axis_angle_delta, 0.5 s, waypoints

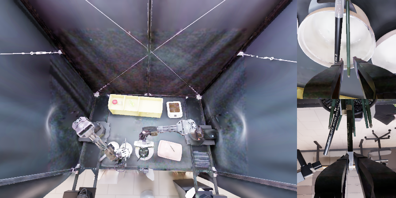R -193 24 188, -67 -1 -74, 0 -100 1, 4. L -154 211 82, 29 -7 -96, -25 96 -14, 14. Camera -216 3 1248, 44 -1 -90, 2 -100 2

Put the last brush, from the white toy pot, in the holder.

right gripper: 0.0
left position: -0.1 -0.2 -1.5; rotation: 0.01 -0.70 -0.71 0.8; gripper: 1.2
